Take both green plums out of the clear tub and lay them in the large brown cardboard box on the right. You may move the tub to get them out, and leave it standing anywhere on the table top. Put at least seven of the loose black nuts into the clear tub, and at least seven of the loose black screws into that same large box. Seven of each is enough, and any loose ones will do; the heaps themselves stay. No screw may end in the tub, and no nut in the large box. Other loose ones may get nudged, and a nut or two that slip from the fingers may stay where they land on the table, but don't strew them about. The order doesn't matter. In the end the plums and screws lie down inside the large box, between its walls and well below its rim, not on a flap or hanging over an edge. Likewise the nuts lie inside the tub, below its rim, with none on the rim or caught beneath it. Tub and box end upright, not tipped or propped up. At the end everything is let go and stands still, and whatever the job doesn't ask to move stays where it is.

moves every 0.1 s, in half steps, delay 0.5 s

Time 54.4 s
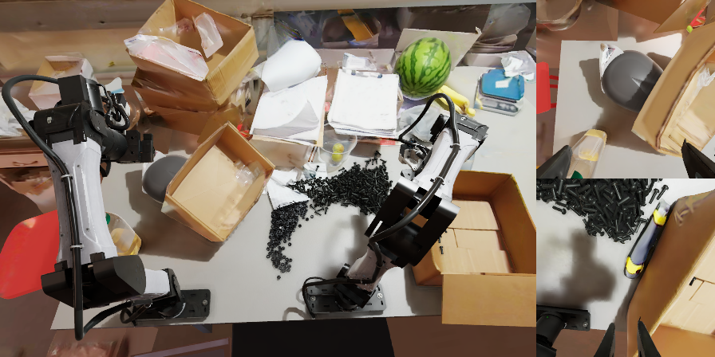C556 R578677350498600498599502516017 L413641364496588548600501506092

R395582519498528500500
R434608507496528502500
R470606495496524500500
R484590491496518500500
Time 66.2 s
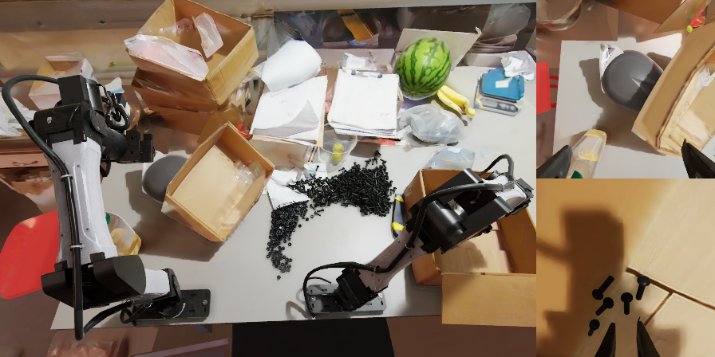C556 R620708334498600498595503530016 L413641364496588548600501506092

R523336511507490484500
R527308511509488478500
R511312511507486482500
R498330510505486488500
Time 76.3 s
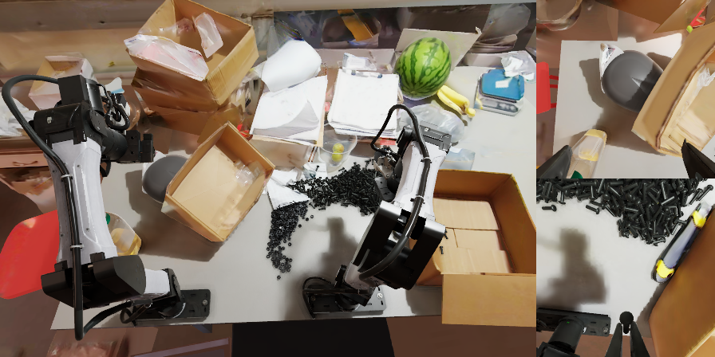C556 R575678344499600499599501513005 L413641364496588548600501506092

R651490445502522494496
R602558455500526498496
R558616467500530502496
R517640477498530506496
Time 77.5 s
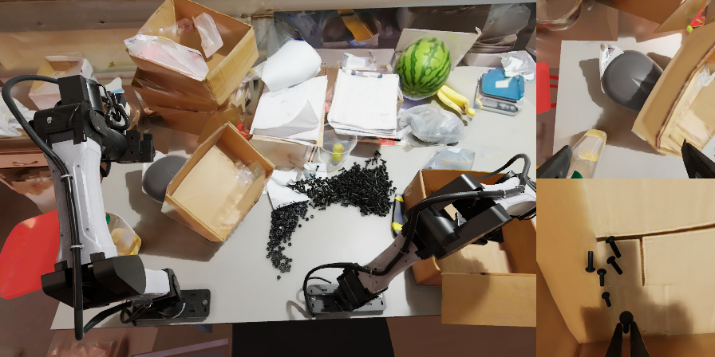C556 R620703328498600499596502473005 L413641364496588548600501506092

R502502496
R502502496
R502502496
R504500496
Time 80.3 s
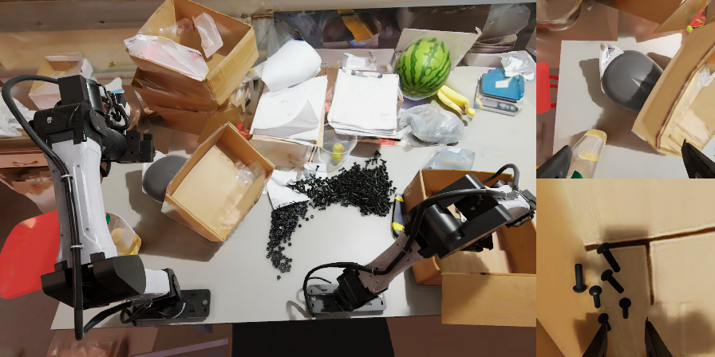C556 R618708328496600499595503470030 L413641364496588548600501506092

R486340535510552495500
R445396567510554497500
R411444600510554499500
R384478616510552502500
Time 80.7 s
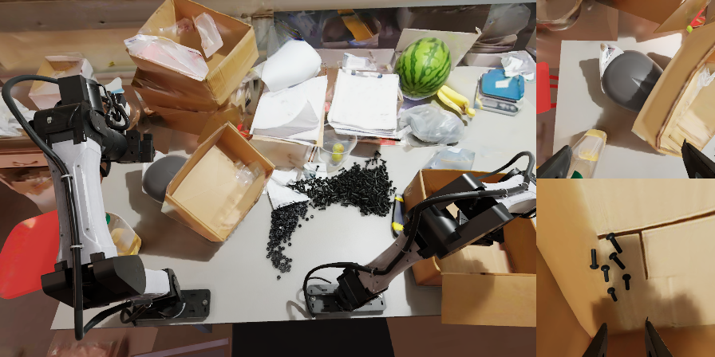C556 R619690329494600499593505462030 L413641364496588548600501506092

R374488614510556504500
R380494612510558504500
R384498612510560504500
R390496619510560504500
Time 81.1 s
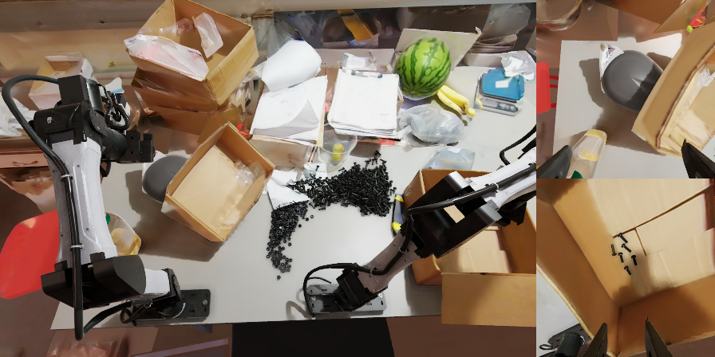C556 R613673338495600502582505442030 L413641364496588548600501506092

R394494625512560503500
R396496625510560502500
R396502623508560504500
R396504621508560504500
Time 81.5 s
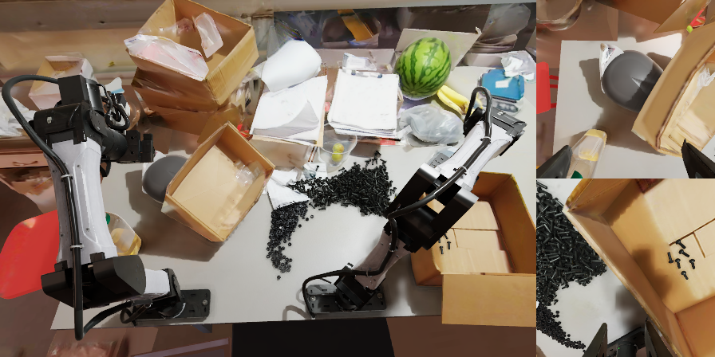C556 R591675361493600506566509425030 L413641364496588548600501506092

R396502621510558504500
R404500613510556502500
R413500608508554502500
R438522573502546500500
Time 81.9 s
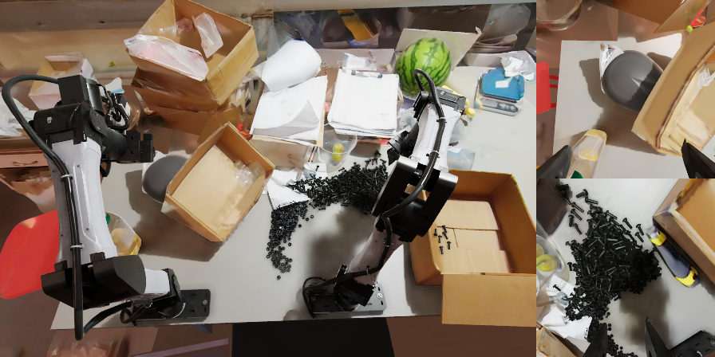C556 R574677379494599510550512414030 L413641364496588548600501506092

R462544544498538498500
R489542519496526496500
R500538504496516494500
R504524498496508494500
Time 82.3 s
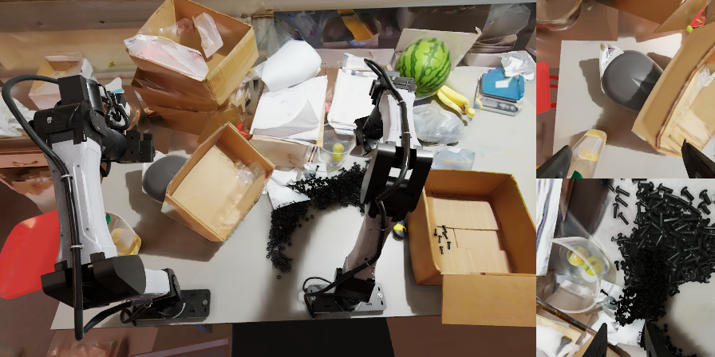C556 R556680398493599514528516405030 L413641364496588548600501506092

R502512496496504494500
R502504498498502494500
R502504498498500492500
R502504498498500492500
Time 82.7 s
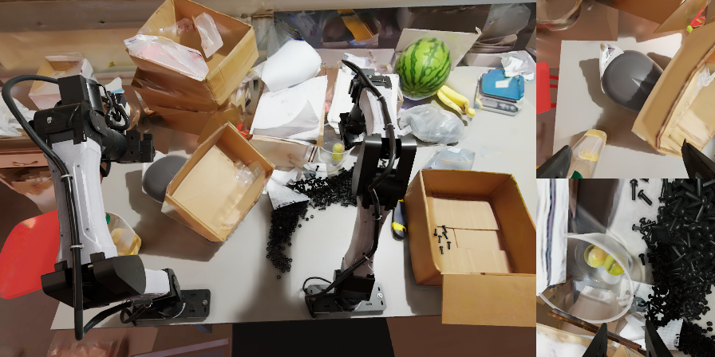C556 R551686405493599515514516402030 L413641364496588548600501506092

R502504498498498492500
R502504496498498494500
R502504496498498494500
R502502496498498494500
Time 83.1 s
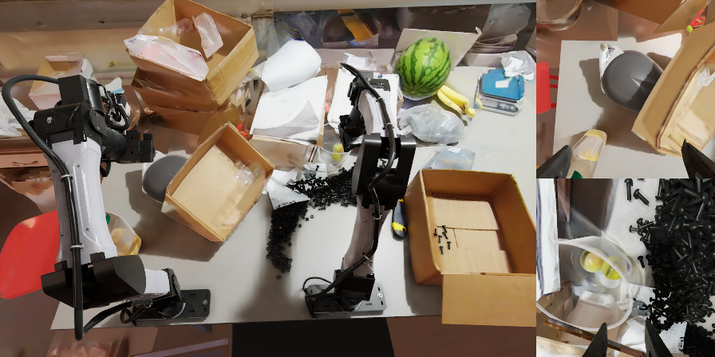C556 R551687405493599515512515402030 L413641364496588548600501506092

R502502498498498494500
R502502498498498494500
R502502498498498494500
R502502498498498494500
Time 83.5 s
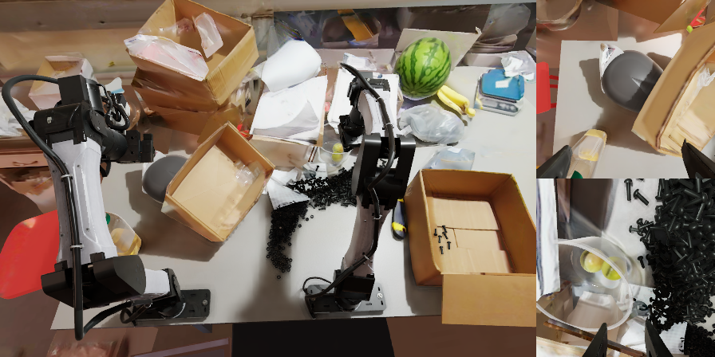C556 R551688405494599514512515402030 L413641364496588548600501506092

R504502498498498494500
R502502498498498494500
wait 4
R494528500
R488556499
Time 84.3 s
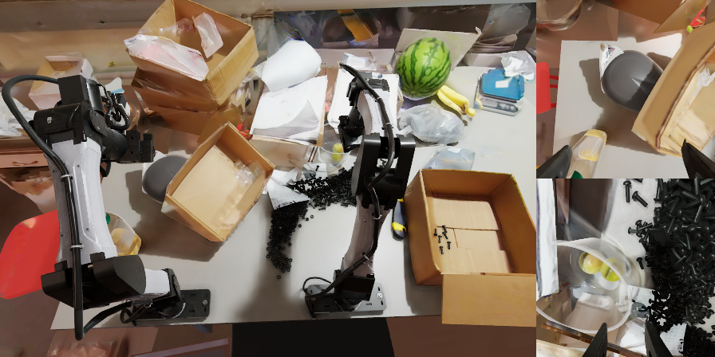C556 R551688405495599514512515402030 L413641364496588548600501506092

R488576499
R492576502
R498560502
R500544500
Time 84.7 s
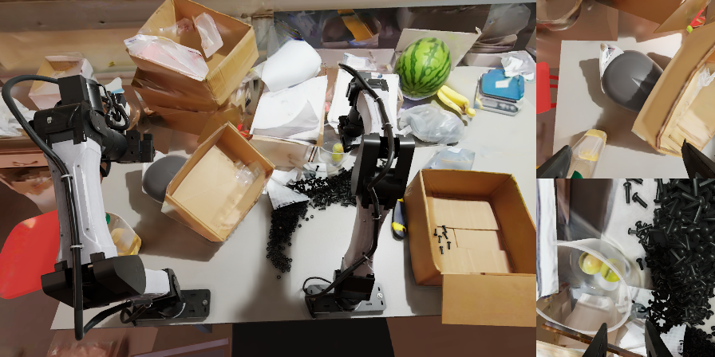C556 R551689405496599515513515402030 L413641364496588548600501506092

R500522500
R500508500
hold
hold
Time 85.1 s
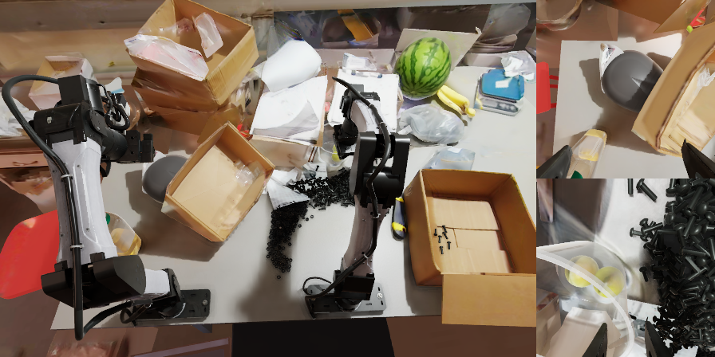C556 R549702406496599514514514402030 L413641364496588548600501506092

hold
R500502500502502500470
R500502500500502500470
R500498500500502500491
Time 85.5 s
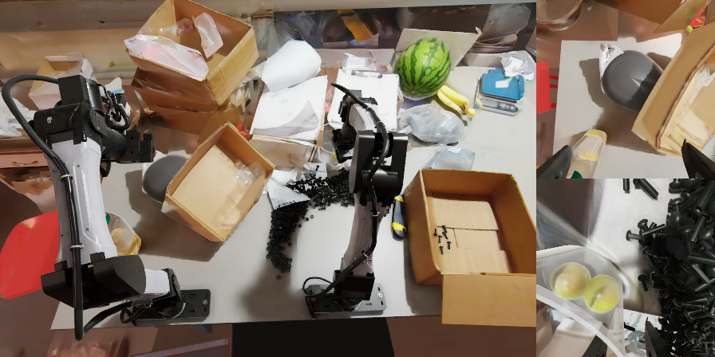C556 R549704406497599513514514402030 L413641364496588548600501506092

hold
hold
hold
hold
hold
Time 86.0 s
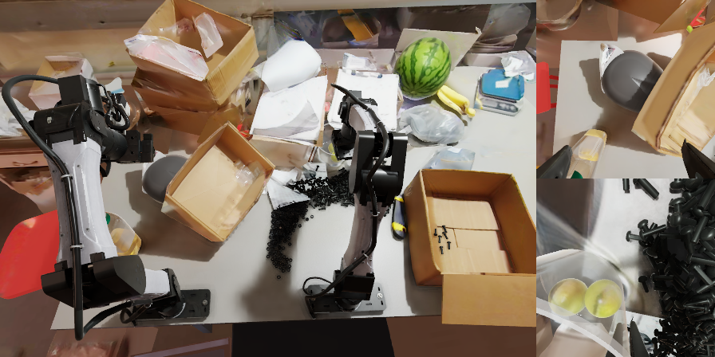C556 R549704406497599514513514402005 L413641364496588548600501506092

hold
hold
hold
hold
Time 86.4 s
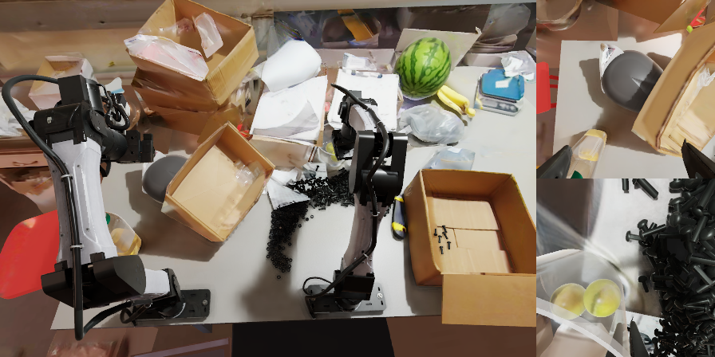C556 R549704406497599514513514402005 L413641364496588548600501506092

R510478497498500498496
R520458493
R523448487494500496496
R521448485492500496496
R523438479496500494496
R525432475500500494496
R526430459502500496496
R527424445504500498496
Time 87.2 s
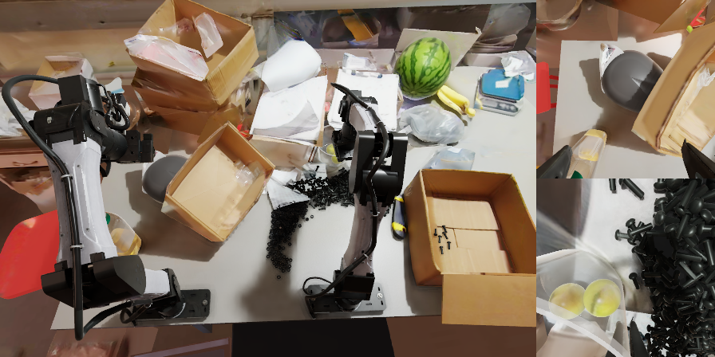C556 R550701401497600506512506401005 L413641364496588548600501506092

R530402425512498501496
R530392411516498501496
R532410419522470503496
R531440435522440505496
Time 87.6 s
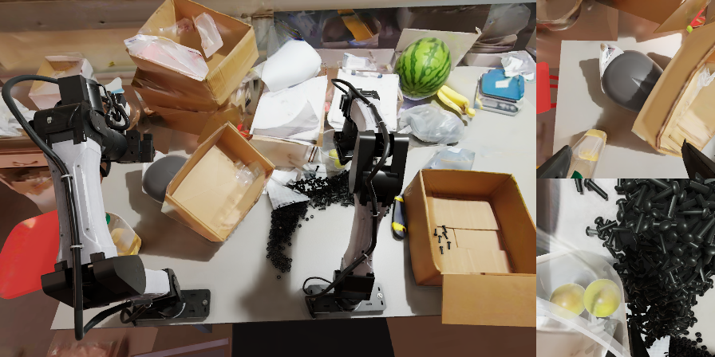C556 R550698395499600497512497401005 L413641364496588548600501506092

R527472445516412507496
R522488453514394509496
R516490453515386511496
R514486453515380513496
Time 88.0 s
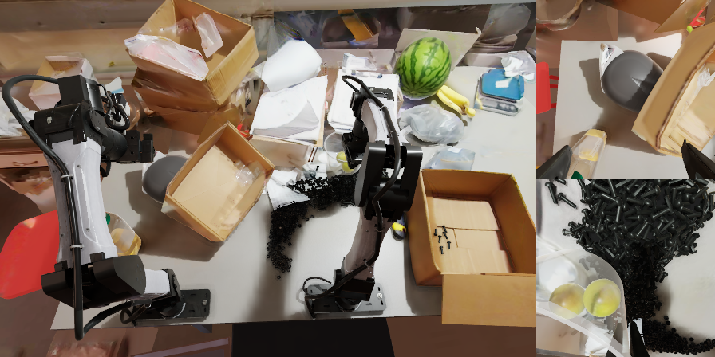C556 R555683381500600502517502401005 L413641364496588548600501506092

R514486455517378515496
R512488455515378517496
R512496451511378521496
R510502452507378522496
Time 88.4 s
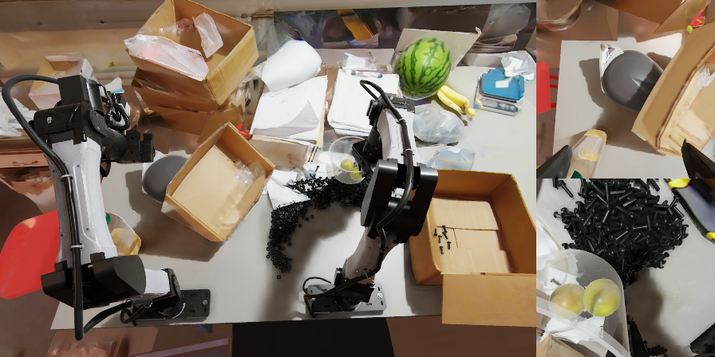C556 R559683372495600501553503415005 L413641364496588548600501506092

R512502455507376522496
R514504455505376522496
R518506457505378522496
R520506457505380520496
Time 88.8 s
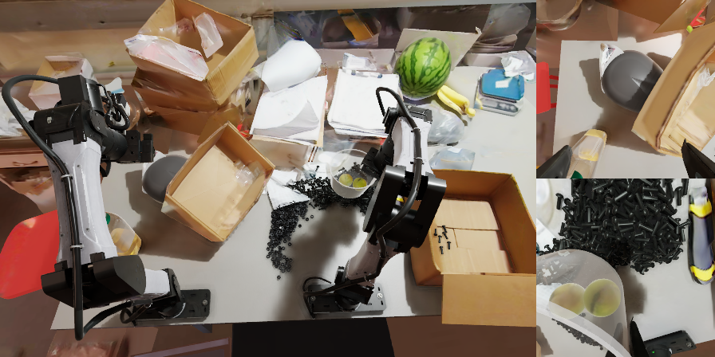C556 R563683364488599498589510455005 L413641364496588548600501506092

R522508461503380518496
R522514461499380518496
R520546469503414510496
R519572475510448504496
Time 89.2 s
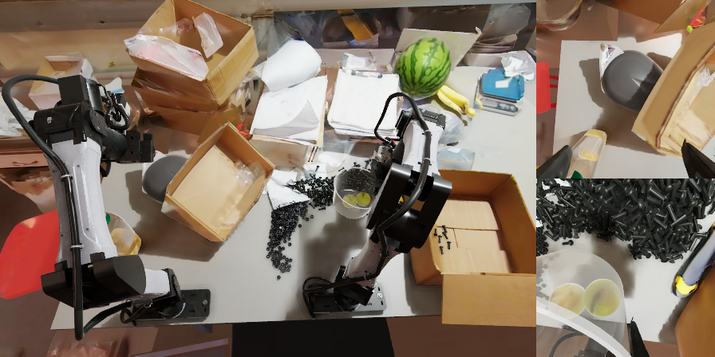C556 R566684355482597487597520510005 L413641364496588548600501506092

R513572485516474501496
R504552490520486501496
R500532496520492499496
R498520498520496499496
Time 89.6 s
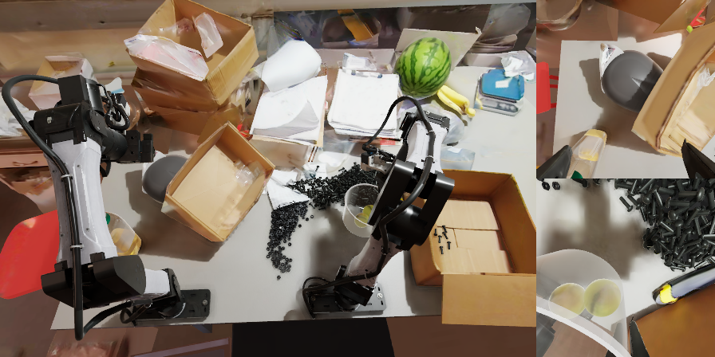C556 R570687350485596477576526559005 L413641364496588548600501506092

R494514498512498503496
R492510498504498504496
R492504502504498504496
R494502502504498504496
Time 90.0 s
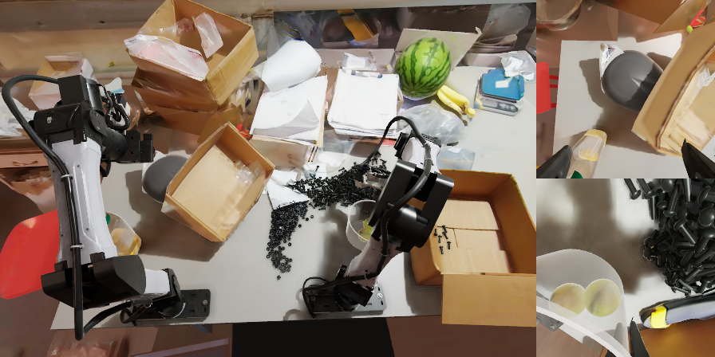C556 R572700349489598482570520568005 L413641364496588548600501506092

R496502500504500504496
R496502500504500504496
R496502500504500504496
R496502500504500504496
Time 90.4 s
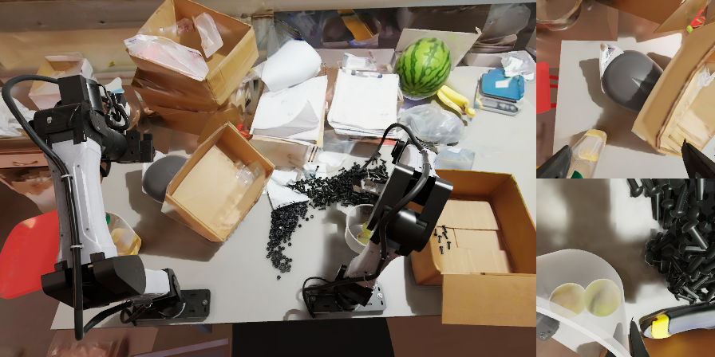C556 R571702348490598483570519569005 L413641364496588548600501506092

R496502500504498504496
R496500502504498504496
R494498504504498504496
R496498504504498504496
R496498504506498504496
R496498504506498504496
R496498504504500504496
